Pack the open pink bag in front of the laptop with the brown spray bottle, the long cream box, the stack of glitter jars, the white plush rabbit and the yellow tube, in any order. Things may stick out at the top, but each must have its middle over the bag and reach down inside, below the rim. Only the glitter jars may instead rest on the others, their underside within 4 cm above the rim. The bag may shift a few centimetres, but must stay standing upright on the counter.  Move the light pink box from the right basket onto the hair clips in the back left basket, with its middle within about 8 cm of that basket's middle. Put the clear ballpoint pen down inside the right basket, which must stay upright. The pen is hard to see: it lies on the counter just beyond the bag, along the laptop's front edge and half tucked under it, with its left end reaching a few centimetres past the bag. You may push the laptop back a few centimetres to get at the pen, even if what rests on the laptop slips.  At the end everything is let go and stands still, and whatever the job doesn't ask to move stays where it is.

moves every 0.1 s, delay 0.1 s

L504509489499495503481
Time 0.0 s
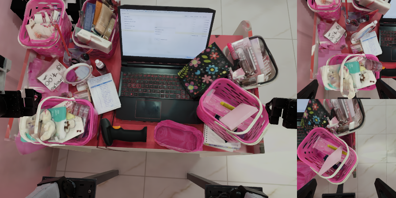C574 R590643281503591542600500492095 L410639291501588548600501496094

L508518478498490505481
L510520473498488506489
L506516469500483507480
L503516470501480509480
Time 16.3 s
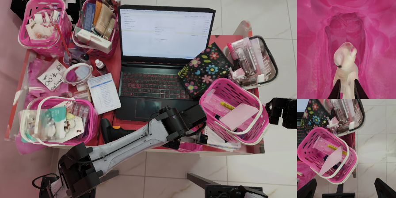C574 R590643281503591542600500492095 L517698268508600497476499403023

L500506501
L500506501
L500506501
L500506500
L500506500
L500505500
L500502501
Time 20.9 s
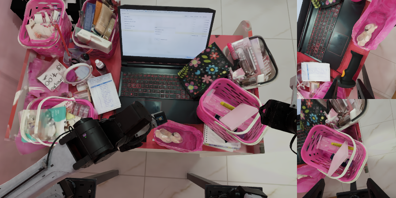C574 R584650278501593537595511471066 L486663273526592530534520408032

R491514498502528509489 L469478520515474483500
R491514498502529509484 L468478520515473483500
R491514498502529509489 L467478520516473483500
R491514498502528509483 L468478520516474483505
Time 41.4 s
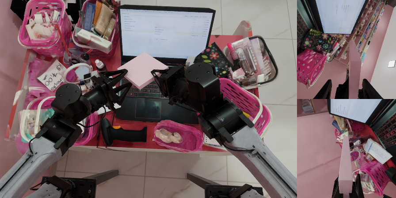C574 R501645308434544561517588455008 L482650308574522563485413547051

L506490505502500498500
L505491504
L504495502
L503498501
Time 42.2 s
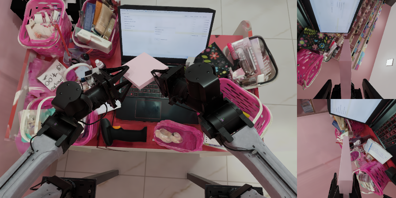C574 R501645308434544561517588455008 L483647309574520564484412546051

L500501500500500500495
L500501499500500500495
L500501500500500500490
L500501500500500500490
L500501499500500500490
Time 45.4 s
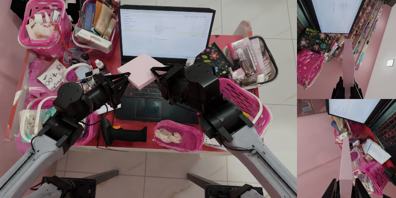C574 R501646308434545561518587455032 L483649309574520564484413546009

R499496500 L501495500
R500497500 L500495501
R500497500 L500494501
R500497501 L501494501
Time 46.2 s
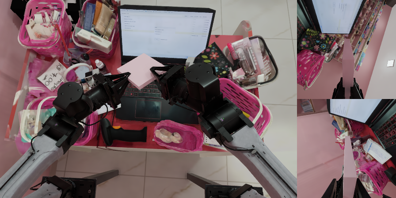C574 R501645308434544561518588456032 L483648309574521564484413546009

L500498500
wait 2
R506496495 L488499508500496501500
R512492489 L475497517500492503500
R517490484 L465496524500489505500
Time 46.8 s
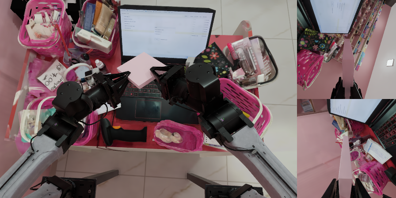C574 R501644308434544561518588456032 L483647310573520565484412546009

R515493487 L470496521500491504500
R517500489498498496500 L470499520500490504500
R519508490498495492500 L469502521499490505500
R523512489498493489500 L462502526499488506500
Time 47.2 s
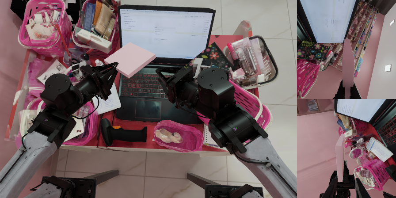C574 R505639304433541562517590459032 L474645316566522572483411542009

R517509489498494491500 L470502521499490505500
R515508490499492490500 L471505522498490505500
R514510491500490489500 L470510523497490506500
R518510493501488487500 L462509529497488507500
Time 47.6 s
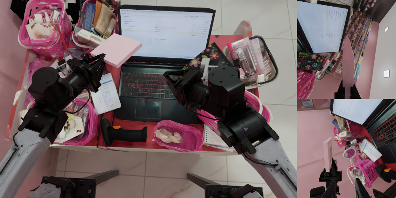C574 R511641302433546558527588461032 L464642323557523579482410539009

R514504495501490490500 L470508523497490505500
R512502494502489490500 L470508522497490505500
R513505494501488489500 L468508523497489505500
R516508494501487487500 L461507529497487506500
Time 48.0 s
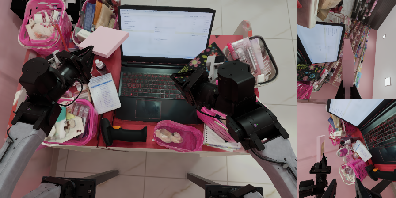C574 R516642302433551554539586466032 L455642329547525584482409537009

R512509496500490489500 L468508523497490505500
R512511495499489489500 L468509522497490505500
R513514494499488488500 L467509523497489506500
R517513495499487486500 L460508528498487506500
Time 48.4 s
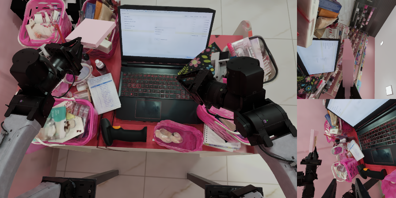C574 R521643301433556549550582474032 L445641336537527589482408535009

R512511495499489489500 L468508523498489505500
R512511494499489489500 L467509522497489505500
R514513493499488488500 L466509523497489505500
R518513494499487487500 L459507528498487506500
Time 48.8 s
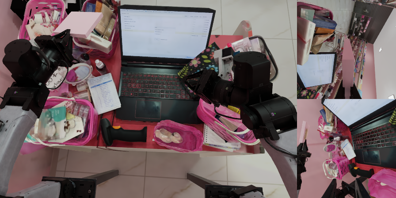C574 R525644300435562545561577482032 L436640343526528592483407533009

R513511495498490490500 L466510522497489505500
R513512493498489490500 L466513522497489505500
R513512492498488489500 L465515524496489505500
R517512494499487487500 L459515529496488506500
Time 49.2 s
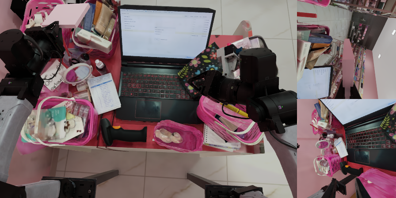C574 R529646300438567541569571489032 L428639349517529594484406532009

R513510494498490490500 L466516522496490505500
R514511493497489489500 L466520521496490505500
R516512492497489488500 L466522521496490505500
R520513493498488487500 L460523527496489506500
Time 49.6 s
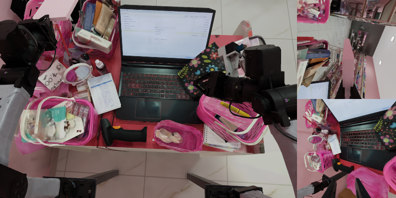C574 R534647300441572536577563500032 L418641357505531595486406531009

R516513493497491489500 L467521521496491505500
R516513492497491489500 L467523521496491505500
R517512493498490488500 L466523522496491505500
R521513494499489486500 L461526527496491506500
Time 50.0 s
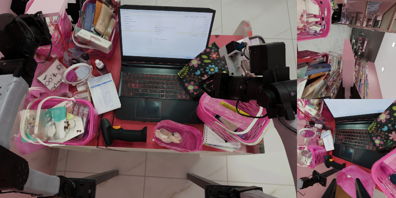C574 R538649299445577533583555509032 L409645364496533594488406532009

R517512494497491489500 L467526520496492504500
R517512493497491488496 L467529519496492504500
R519512493497490487500 L467528521496492505500
R522513493498489486500 L463527527497491506500
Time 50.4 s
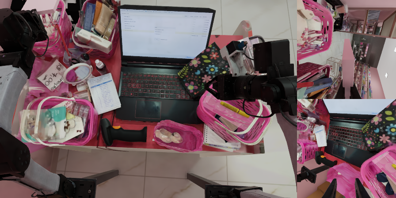C574 R543650299450581530587546519030 L400650370488535593490406534009

R518511493497491489500 L469524520497492505500
R519513492497490488500 L471532516497493504500
R521513492497488486500 L473537516497493504500
R521512492497489486500 L475535517498494503500
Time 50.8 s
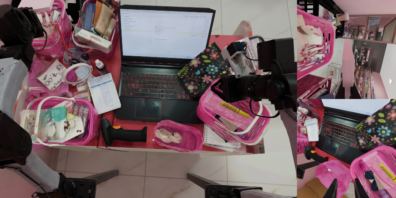C574 R548652298457586529589535529029 L393656376481536591492407535009

R525513492498487484500 L477543516499495502500
R528515491498485482500 L481548512499496502500
R523513491497488486500 L485536509500497502500
R525513491497487484500 L489529504
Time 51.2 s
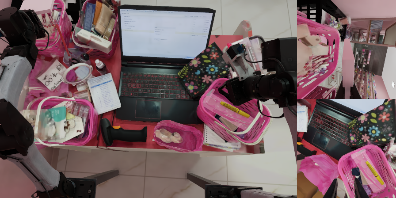C574 R554654298466590527588521542029 L389665381478536591493407535009

R527513491498485483500 L491523501
R531515491499483480500 L491519500
R534516490499482479500 L491521499498498500500
R534517488499481478500 L491522499497498500500
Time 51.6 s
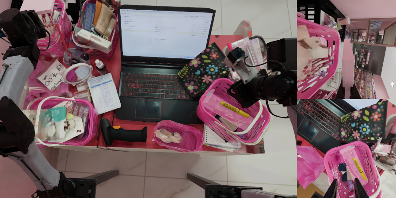C574 R562656298477593527584505555029 L389666382478534591493406534009

R535516488499481478500 L492522499497498500500
R535514489501481478500 L494518499497498500500
R535512490503481478500 L498510499
R527522491501485483500
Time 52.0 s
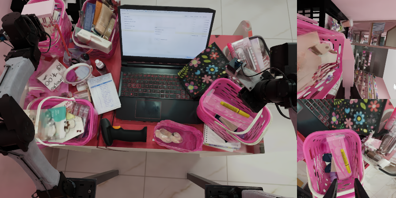C574 R571660296491596527571487569029 L386672381476537590493407536009

R518527493500489488500 L501496500
R511530496499494492500 L501496500
R507522498499497495500 L501496500
R506516499500499497500 L502497500
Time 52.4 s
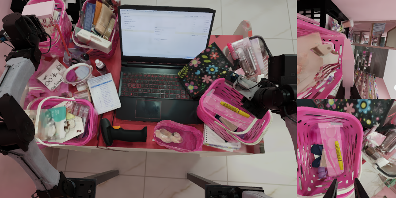C574 R576669294499596527560479577029 L386672381475537590493407536009

R504512498 L502497500
R503513496 L502497500
R503513495 L501497500
R503512495497501500500 L501497500
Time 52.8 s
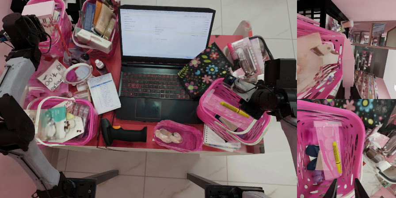C574 R576673295501596530559476577029 L386672381475537590493407536009

R503512494497502500500 L501497500
R502512493497502500500 L501498500
R502513492496502500500 L501498500
R502509492496502500500 L501498500
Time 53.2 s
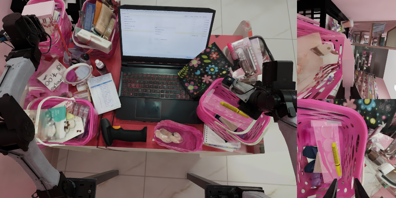C574 R577676296501595530558475577029 L386672381475537590493407536009

R502506493497502500500 L501498500
R502504492497502500500 L501498500
R502504491496502500500 L501498500
R502504491496502500500 L501498500
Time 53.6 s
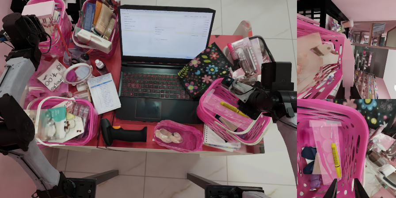C574 R577677296501595531558475577029 L386672381475537590493407536009

R502503491496502500500 L500498500
R502503491496501500500
R501503492496501500500 L500498500
R500503493497501500500
R500502495
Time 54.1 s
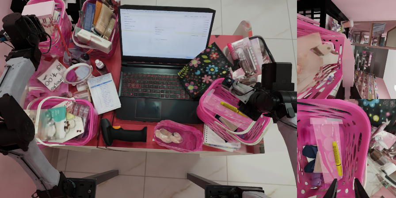C574 R577677295501596529559476577029 L386672381475537590493407536009

R500501497 L500498500
hold
hold
L500498500
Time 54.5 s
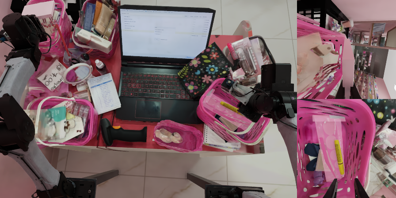C574 R577678293501596527559477578029 L386672381475537589493407536009

L500498500
L500498500
L500498500
L500498500
L500498500
L500498500
L501498500
L501498500
L500498500
L499498500
L500498500
L500498500
L500501500
L500504500
L500507500
L500508500
L500511500
L500515500
L500519499
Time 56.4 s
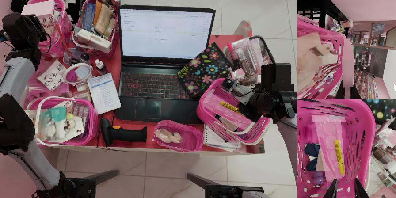C574 R577678293501596527559478577029 L386672381475536590493407536009

L500519499
L501521500
L501522500
L500525500
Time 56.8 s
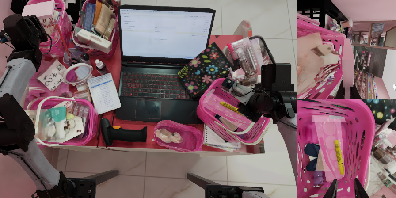C574 R577678293501596527559477577029 L386672381475535590493406535009

L500526500
L499525500
L500524500
L500525500497500499500
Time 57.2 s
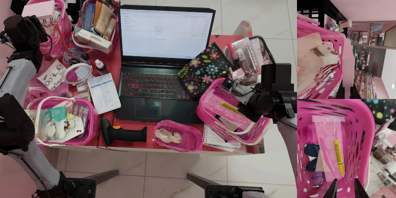C574 R577678293501596527559477577029 L386672381475534591493406534009

L500526500496500499500
L500526500496500499500
L500525500496500499500
L500522500497500499500
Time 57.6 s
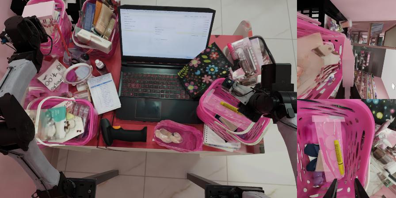C574 R577678293501596527559477577029 L386673381475534591493406533009

L500515500
L500508499
L501507499
L501507499
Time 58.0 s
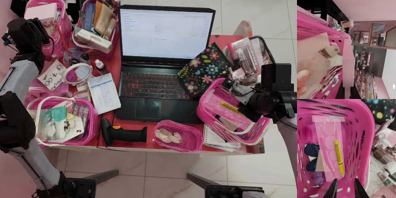C574 R577678293501596527559477577029 L386677381475535590493406534009

L501507499
L500507498
L500506498
L500506499
L501505499
L501505499
L500505499
L500505499
L500505499
L501504499
L500504499
L500504499
L500504499
L501504499
R500506501501500499500 L501504499498500500516
R500511501502500498500 L500504499498500500516
R501517501503500497500 L503497489500500500511
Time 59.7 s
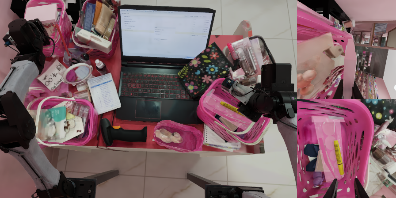C574 R577677294501596528559476577029 L386680381475538589492408538018

R501522499503500496500 L505479480504500501500
R502522500503500496500 L509468469505500501500
R501521502504500496500 L509456465506500501500
R500515503503500497500 L507451476507500502500
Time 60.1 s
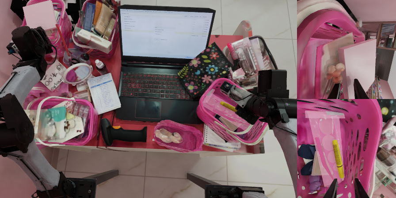C574 R578683293504595531559473576029 L387685373476544587491410543023

R500513503503500497500 L505439482509500502509
R500512503503500497500 L504428485511500503509
R500515500503500497500 L505422482511500503505
R499512499 L504428488512500503500
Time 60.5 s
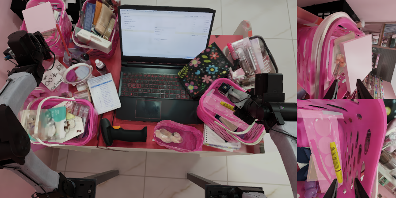C574 R578685294505594534558469575029 L389682366476547585490412546032

R499509499 L503438493512500503500
R499508501 L503447493510500503508
R499510499501500498500 L503449491509500502508
R499511497 L503443489510500503500
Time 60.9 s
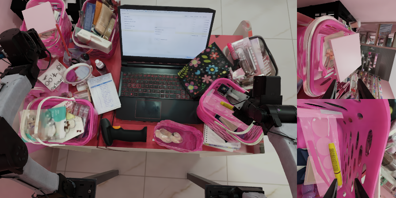C574 R578687295507593537558467574029 L389673362476546585490411545037

R499511497 L503437490512500503500
R499509498 L503439492512501503500
R499509498 L502446493512500503500
R499510497500500498500 L502450494511501503500
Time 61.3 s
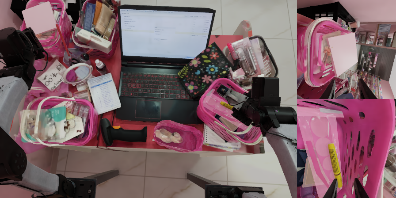C574 R578689295507592538558465574029 L390667359476546585490411545039

R499510497 L502450494511501503500
R499509497 L502449494511500503500
R499508498 L502447494512500503500
R499507497 L501449496512500503500
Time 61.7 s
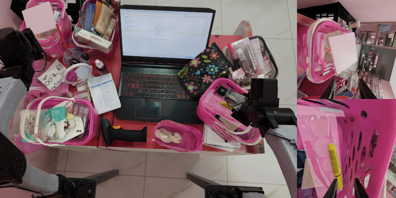C574 R578690295508592538557464574029 L390666358476547585490412546039

R499508496 L501451498512500503500
R499507496 L501453499512500503500
R499507496 L501454500512500503500
R499506497 L501453500513500503500
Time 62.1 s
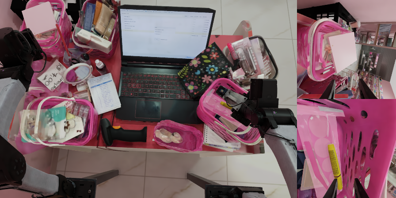C574 R578690295508592538557464574029 L390665357476547585490412546039

R500503498 L501452500513500503500
L500455501512500503500
L500464502510500503500
L500479503507500502500
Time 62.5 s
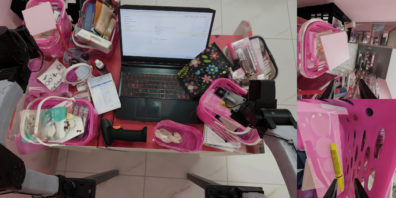C574 R578691294509592538557464574029 L390657356475541588491409540039

L500492503503500501500
L500499502
hold
hold
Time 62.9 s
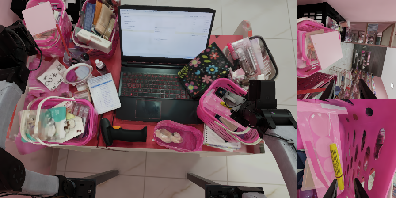C574 R578691294509592538557464574029 L391653357475537590492407536039

hold
L499502501
L500503501
L499503501
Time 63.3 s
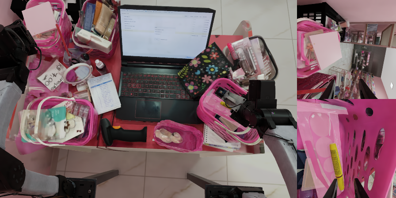C574 R578691294509592538557464574029 L390652357475536590492407535039

L499505500
L500505500
L500505500
L500505500
L500505500
L500505500
L500505500
L500504500
R500508500 L500504500
R499515500 L500504500
R499514500 L500504500
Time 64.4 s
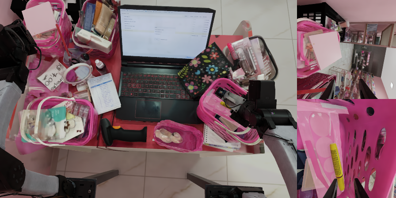C574 R578692294509592537557464574029 L390652357475536590492407535039

R499513503 L500503500
R500512505 L500502500
R500515505
R500513503
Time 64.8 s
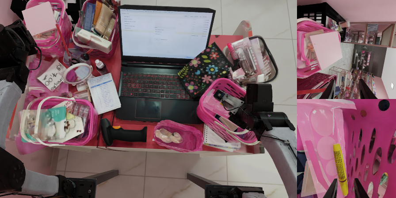C574 R578696293509592538557464574029 L390653357475537590492407536039

R500512504
R500511504
R500513504
R500514503
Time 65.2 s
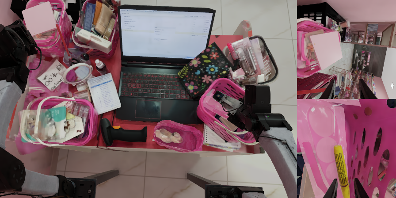C574 R578698293509592538557464574029 L390653357475537590492407536039

R500514503
R500510503
R500508503
R500506503
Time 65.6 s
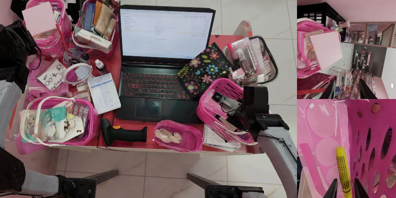C574 R578701293509592538557464574029 L390653357475537590492407536039

R500505502
R499506501
R500506500
R500505500
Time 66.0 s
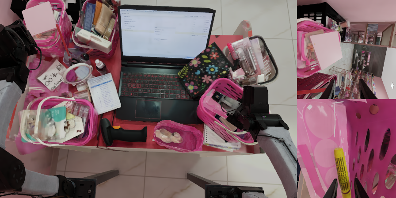C574 R578701294509592538557464574029 L390653357475537590492407536039

R500503500
hold
hold
hold
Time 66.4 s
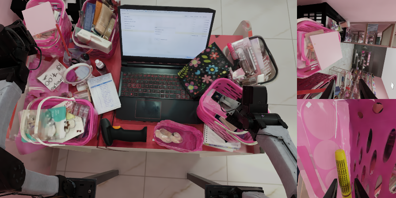C574 R578702294509592538557464574029 L390653357475537590492407536039

hold
R500500500500500500495
R500501500500500500495
R500500500500500500490
R500500500500500500490
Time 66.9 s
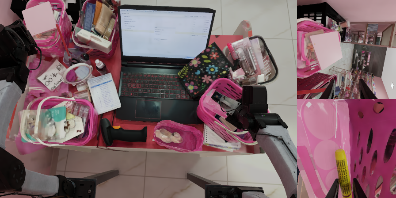C574 R578702294509592538557464574023 L390653357475537590492407536039

R500499500500500500490
R500499500500500500491
R500500500500500500492
R500500500500500500495
